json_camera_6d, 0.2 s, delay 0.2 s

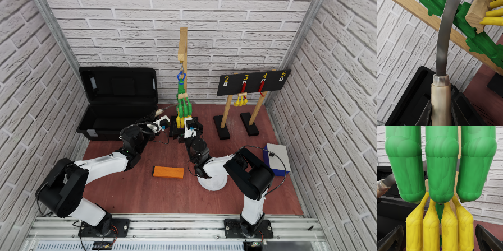R -20 -16 862, -28 -84 46, 96 -22 19, 94. L -154 -51 849, 30 -76 57, 52 63 57, 22. Camera 904, 1 -62 -79
{"right": {"position": [-0.020, -0.016, 0.862], "rotation": [0.060, -0.498, -0.865, 0.957, -0.218, 0.192], "gripper": 0.094}, "left": {"position": [-0.154, -0.051, 0.849], "rotation": [0.801, -0.127, -0.585, 0.520, 0.632, 0.574], "gripper": 0.022}}

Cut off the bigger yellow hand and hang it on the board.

{"right": {"position": [-0.019, -0.016, 0.860], "rotation": [0.061, -0.494, -0.867, 0.957, -0.216, 0.191], "gripper": 0.095}, "left": {"position": [-0.155, -0.041, 0.861], "rotation": [0.802, -0.131, -0.582, 0.517, 0.640, 0.568], "gripper": 0.000}}
